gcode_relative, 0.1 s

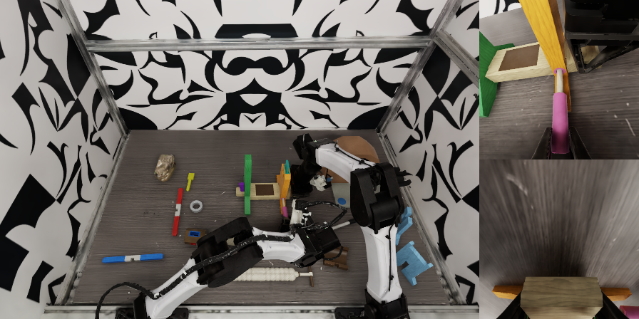R 421 -132 28, 1 25 -97, -100 -2 -2, 60. L 301 -99 30, 85 14 -52, 2 -97 -23, 15. Camera -126 59 882, 63 0 -78, 0 -100 0

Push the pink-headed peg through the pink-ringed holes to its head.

T1 G91 G1 X0.0 Y0.0 Z0.0 A0.0 B-0.2 C-0.1 S46.3
T2 G91 G1 X0.0 Y0.0 Z0.0 A0.0 B0.0 C0.0 S0.0
